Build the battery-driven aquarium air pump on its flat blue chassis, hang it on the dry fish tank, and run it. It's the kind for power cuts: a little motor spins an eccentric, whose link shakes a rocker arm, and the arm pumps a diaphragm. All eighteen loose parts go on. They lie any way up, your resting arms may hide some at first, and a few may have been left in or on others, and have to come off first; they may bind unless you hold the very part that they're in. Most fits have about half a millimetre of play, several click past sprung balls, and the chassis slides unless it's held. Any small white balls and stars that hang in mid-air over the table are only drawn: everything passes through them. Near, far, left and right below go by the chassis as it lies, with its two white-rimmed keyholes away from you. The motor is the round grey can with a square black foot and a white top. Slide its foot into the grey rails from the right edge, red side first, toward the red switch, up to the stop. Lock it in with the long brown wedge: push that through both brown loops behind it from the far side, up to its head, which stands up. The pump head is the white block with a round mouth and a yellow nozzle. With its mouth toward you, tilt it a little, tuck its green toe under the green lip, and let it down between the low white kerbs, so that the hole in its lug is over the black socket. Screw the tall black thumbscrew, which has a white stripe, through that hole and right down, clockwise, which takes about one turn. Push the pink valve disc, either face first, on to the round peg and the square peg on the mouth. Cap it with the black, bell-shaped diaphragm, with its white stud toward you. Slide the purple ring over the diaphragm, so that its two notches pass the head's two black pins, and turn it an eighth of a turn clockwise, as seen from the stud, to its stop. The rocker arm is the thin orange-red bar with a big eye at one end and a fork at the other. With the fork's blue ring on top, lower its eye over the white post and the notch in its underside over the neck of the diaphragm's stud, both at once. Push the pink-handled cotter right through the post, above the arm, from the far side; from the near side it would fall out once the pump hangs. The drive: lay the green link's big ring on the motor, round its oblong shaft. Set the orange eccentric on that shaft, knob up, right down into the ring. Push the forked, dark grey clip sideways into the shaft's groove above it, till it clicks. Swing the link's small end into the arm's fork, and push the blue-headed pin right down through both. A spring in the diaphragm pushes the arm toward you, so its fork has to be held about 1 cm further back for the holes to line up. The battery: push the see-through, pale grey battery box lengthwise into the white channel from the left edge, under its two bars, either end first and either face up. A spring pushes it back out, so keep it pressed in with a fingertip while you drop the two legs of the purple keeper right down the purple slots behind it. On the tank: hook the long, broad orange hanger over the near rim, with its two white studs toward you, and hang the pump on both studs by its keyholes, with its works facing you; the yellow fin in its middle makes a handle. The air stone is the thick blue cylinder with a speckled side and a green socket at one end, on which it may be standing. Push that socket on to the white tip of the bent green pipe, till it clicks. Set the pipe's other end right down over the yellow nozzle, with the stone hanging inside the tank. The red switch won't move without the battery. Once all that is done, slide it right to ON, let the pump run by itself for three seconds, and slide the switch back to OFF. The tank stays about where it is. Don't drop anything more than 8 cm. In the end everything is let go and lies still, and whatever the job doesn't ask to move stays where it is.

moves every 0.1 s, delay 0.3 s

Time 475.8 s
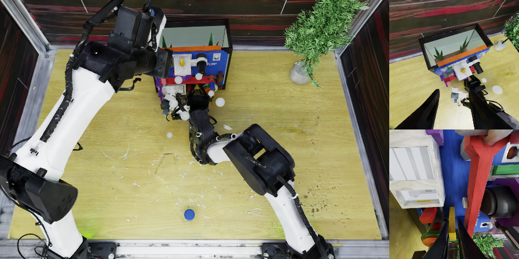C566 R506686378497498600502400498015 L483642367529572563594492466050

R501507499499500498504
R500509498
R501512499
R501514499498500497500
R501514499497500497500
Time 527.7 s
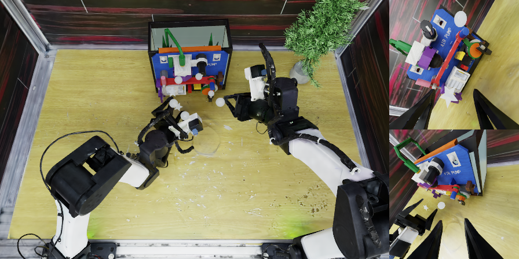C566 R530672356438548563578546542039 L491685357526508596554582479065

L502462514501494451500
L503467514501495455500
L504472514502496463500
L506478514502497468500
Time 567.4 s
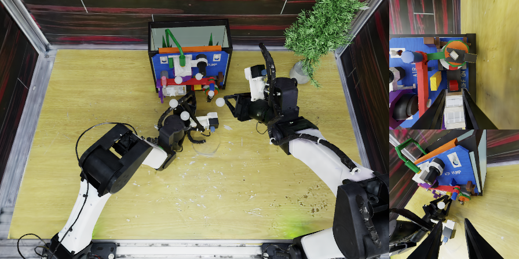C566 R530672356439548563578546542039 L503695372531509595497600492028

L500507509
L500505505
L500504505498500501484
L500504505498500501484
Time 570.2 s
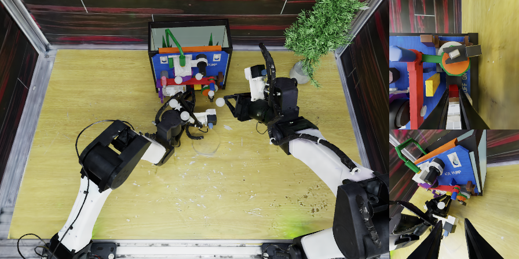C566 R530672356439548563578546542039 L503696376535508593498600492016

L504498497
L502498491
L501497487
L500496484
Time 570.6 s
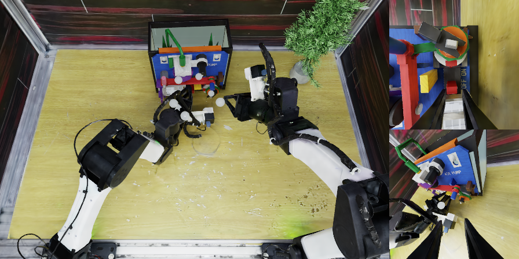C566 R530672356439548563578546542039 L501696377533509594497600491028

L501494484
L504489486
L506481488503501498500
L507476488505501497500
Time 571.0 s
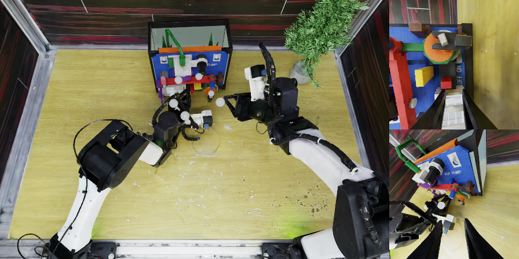C566 R530672356439548563578546542039 L498699375531512594495599489028

L508475487505502496500
L510476487505502496500
L511476490505502496500
L513475492506502496500
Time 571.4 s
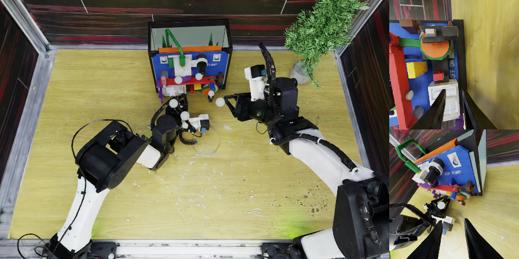C566 R530672356439548563578546542039 L496701372529515594494599486028

L512475494506502496500
L512476494506502496500
L512477494505502496500
L512477494505502496500
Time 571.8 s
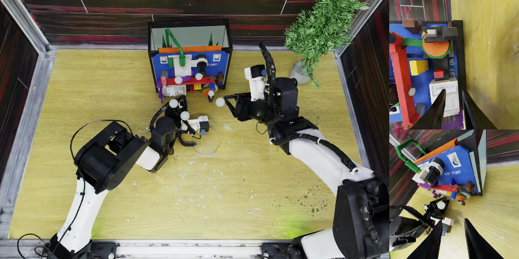C566 R530672356439548563578546542039 L496701371529515594493599486028

L510479495505502496500
L506486497503501497500
L501495499
L499502500
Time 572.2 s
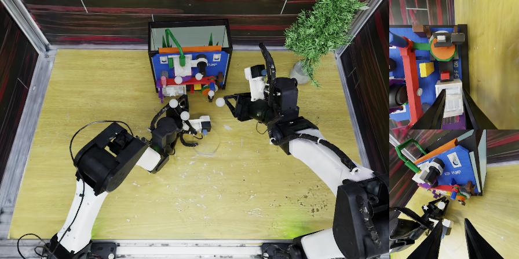C566 R530672356439548563578546542039 L498698370531512594495599489028

L499503500
L500503500
L500503500
L500503500
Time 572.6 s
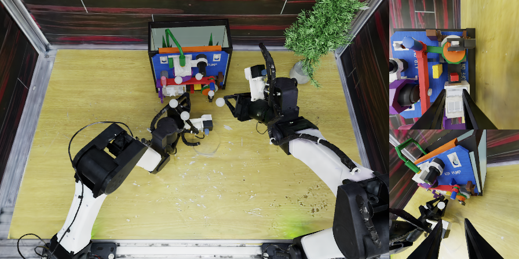C566 R530672356439548563578546542039 L499695370531509595497600492028

L500503500
L500503500
L500503500
L500502500
L500503500
L500503500
L500502500
L500502500
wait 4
L502500506
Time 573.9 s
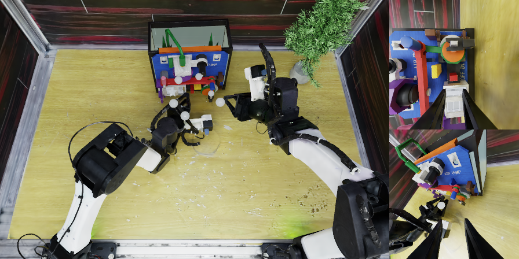C566 R530672356439548563578546542039 L499695370531510594497600491028

L504500511
L507500516
L511501518
L510508517
L509516516
L504518511498500502500
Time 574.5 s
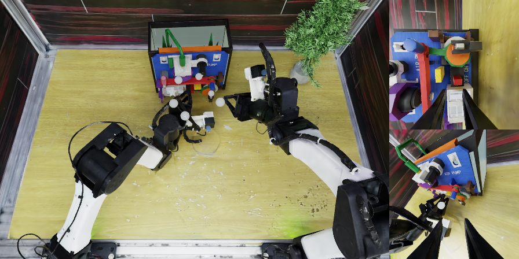C566 R530672356439548563578546542039 L501692372531508595498600492028

L502517510498500503500
L501517509498500503485
L501516509498500503485
L501514509498500503492
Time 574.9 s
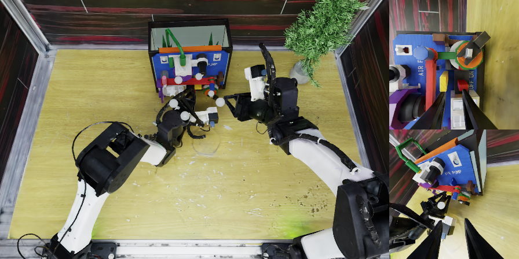C566 R530672356439548563578546542039 L503691375531506595500600494028

L501510509
L501509509
L501510509
L497510509
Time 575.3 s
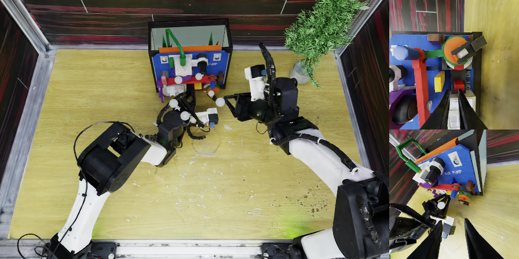C566 R530672356439548563578546542039 L503693375531507595499600493013

L494510508
L491510509
L489511510499498502500
L486511511498497503500
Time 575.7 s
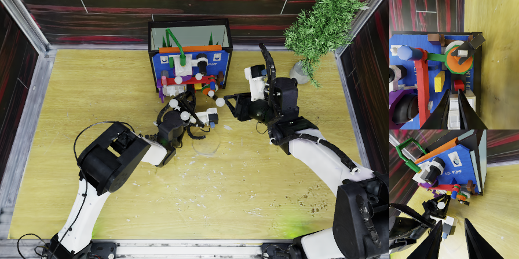C566 R530672356439548563578546542039 L503693375531507595499600493013

L483512512498496503500
L481512512498495503500
L479513513498494503500
L479513513498494503500
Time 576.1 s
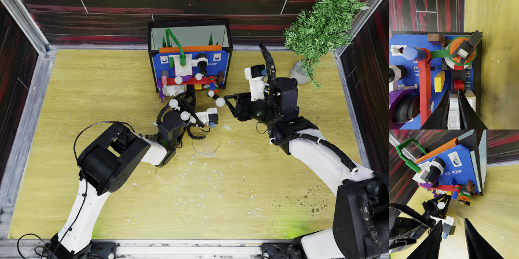C566 R530672356439548563578546542039 L503693375531507595499600493013

L479513513498494503500
L479513513498494503500
L480513513498495503500
L480513513498495503500
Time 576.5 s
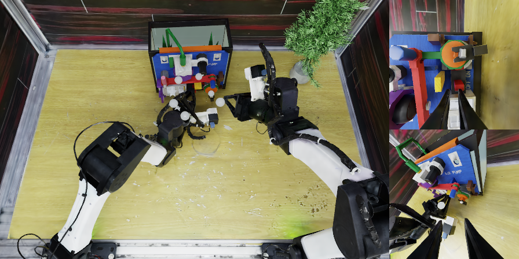C566 R530672356439548563578546542039 L503693375531507595499600493013

L480513513498494503500
L480513513498494503500
L479513513498494503500
L480513513498495503500
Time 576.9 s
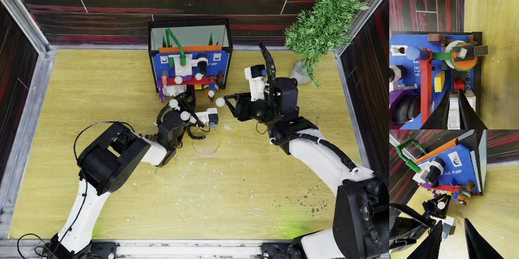C566 R530672356439548563578546542039 L503693375531507595499600493013

L480513513498495503500
L480513513498495503500
L480513513498495503500
L480513513498494503500
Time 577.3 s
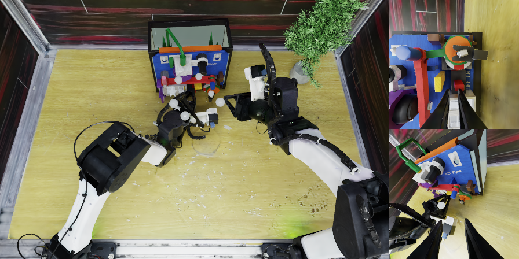C566 R530672356439548563578546542039 L503693375531507595499600493013

L480513513498494503500
L479513513498494503500
L479513513498494503500
L480513513498495503500
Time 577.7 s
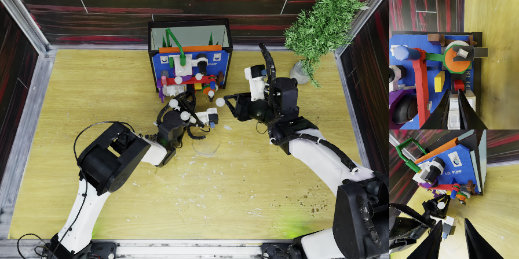C566 R530672356439548563578546542039 L503693375531507595499600493013

L480513513498495503500
L480513513498494503500
L480513513498494503500
L480513513498495503500
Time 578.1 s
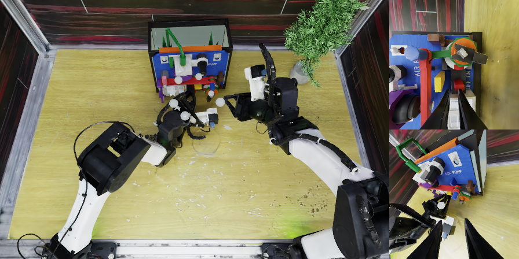C566 R530672356439548563578546542039 L503693375531507595499600493013

L480513513498495503500
L480513513498494503500
L480513513498495503500
L479513513498494503500
L480513513498494503500
L480513513498495503500
L479513513498495503500
L480513513498494503500
L480513513498495503500
L480513513498495503500
L480513513498494503500
L480513513498494503500
L480513513498494503500
L479513513498494503500
L480513513498494503500
L480513513498495503500
L480513513498494503500
L480513513498494503500
L480513513498494503500
L479513513498494503500
L480513513498494503500
L480513513498494503500
L480513513498495503500
L480513513498495503500
L480513513498494503500
L480513513498494503500
L479513513498494503500
L480513513498495503500
L480513513498494503500
L480513513498494503500
L480513513498495503500
L480513513498494503500
L480513513498494503500
L480513513498495503500
L487508505499497502500
L493504498499498501500
L497502493500500500500
L501499492
L501494489501501499507
L500489488503501498507
L499487487503500498505
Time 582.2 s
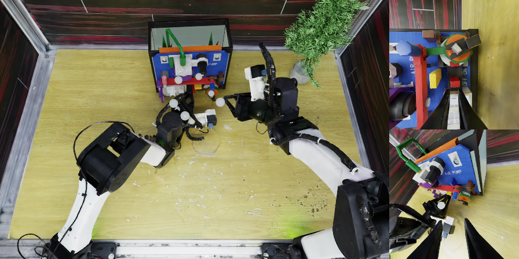C566 R530672356439548563578546542039 L501695374530510595498600491013

L499484492504500497500
L501485497504500497511
L502488499504500497510
L502491502504499498508
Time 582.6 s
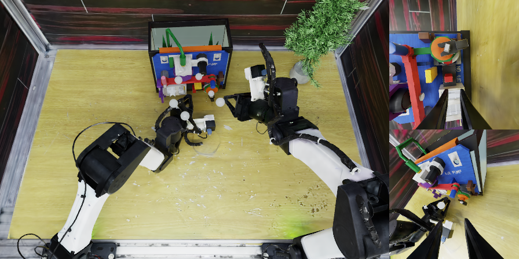C566 R530672356439548563578546542039 L501697370531512594496599488020

L502493505503499499500
L502495507503499499500
L503495506503500499500
L502497505
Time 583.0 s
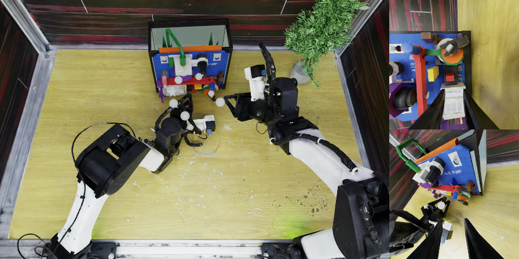C566 R530672356439548563578546542039 L501697370530512595496599489031

L502500503
L502500503
L502500503
L501501502
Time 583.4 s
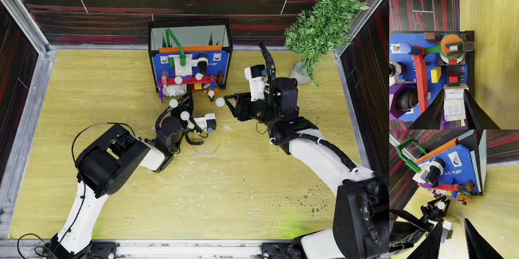C566 R530672356439548563578546542039 L501695370530510595497599490032

L501503501
L501504500
hold
hold
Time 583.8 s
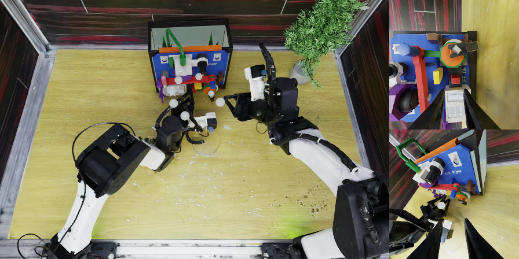C566 R530672356439548563578546542039 L502694371530509595498600491032

L500497500
hold
hold
hold
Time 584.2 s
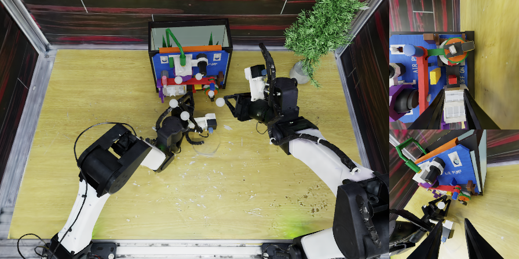C566 R530672356439548563578546542039 L502696371530509595497600491032

hold
hold
hold
hold
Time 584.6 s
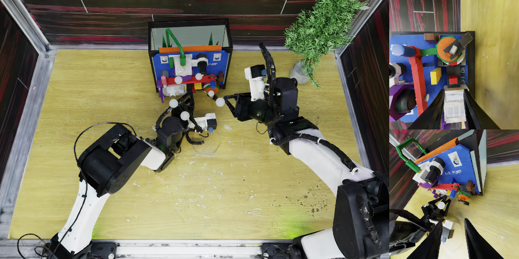C566 R530672356439548563578546542039 L502695371530509595497600492032

hold
hold
hold
hold
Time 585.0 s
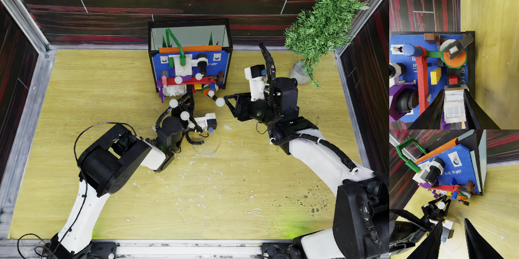C566 R530672356439548563578546542039 L502695371530509595497600492032

hold
hold
hold
hold
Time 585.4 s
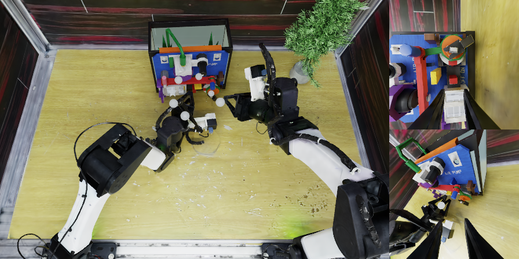C566 R530672356439548563578546542039 L502695371530509595497600492032

hold
hold
hold
hold
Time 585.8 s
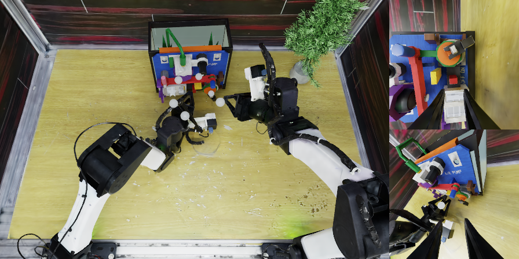C566 R530672356439548563578546542039 L502695371530509595497600492032

hold
hold
hold
hold
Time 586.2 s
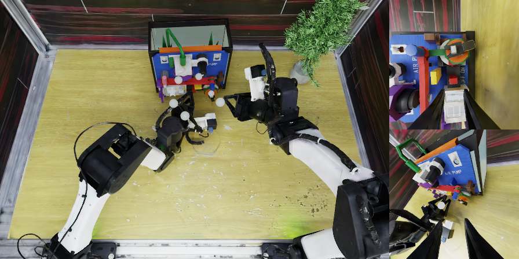C566 R530672356439548563578546542039 L502695371530509595497600492032

hold
hold
hold
hold
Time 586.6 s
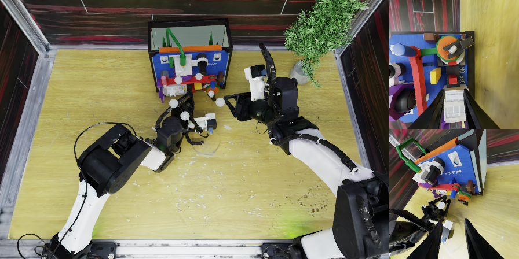C566 R530672356439548563578546542039 L502696371530509595497600491032

hold
hold
hold
hold
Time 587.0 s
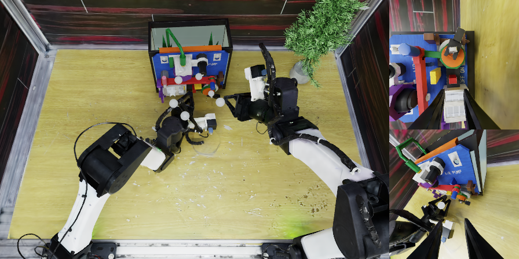C566 R530672356439548563578546542039 L502696371530509595497600491032

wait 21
L502501503
L504501505
L505501506
L507500508
L507501509
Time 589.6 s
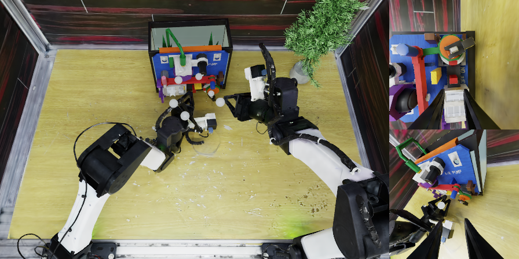C566 R530672356439548563578546542039 L502695371530509595497600491032

L506504508
L504507506
L503510504
L503511503
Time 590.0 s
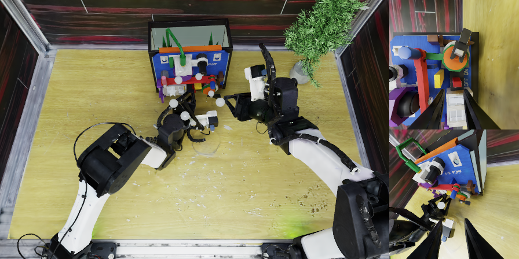C566 R530672356439548563578546542039 L503693373530508595498600493032

L503510503
L503510503
L502510502
L502510501
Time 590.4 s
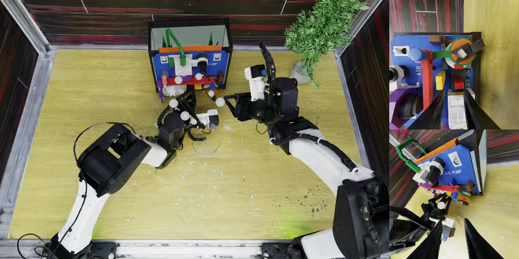C566 R530672356439548563578546542039 L503693373530507595498600493032

L502509499
L502506499
L501502499
hold
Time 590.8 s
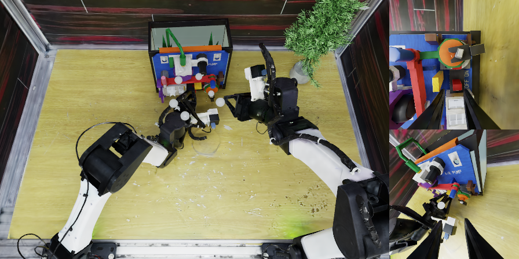C566 R530672356439548563578546542039 L503694374529508595498600493032

hold
hold
hold
hold
